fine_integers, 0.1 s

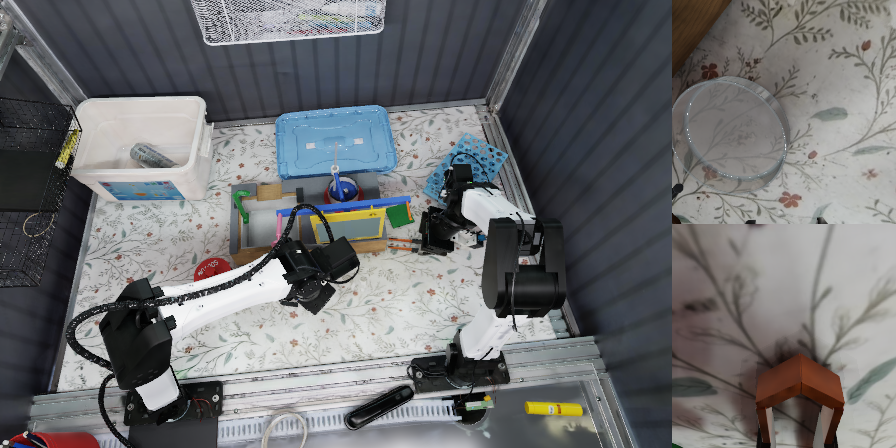R 305 -283 26, 9 31 -95, -97 23 -1, 55. L 189 4 89, 22 3 -98, -69 -70 -18, 24. Camera -91 -49 923, 46 -3 -89, -10 -99 -2
30461,-28333,2552,-17786,22487,2727,5548,18854,352,8900,-27825,11667,-2930,2433

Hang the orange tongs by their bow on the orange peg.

29897,-27921,1514,-17908,22529,2882,5604,18856,348,8896,-27818,11681,-2929,2440
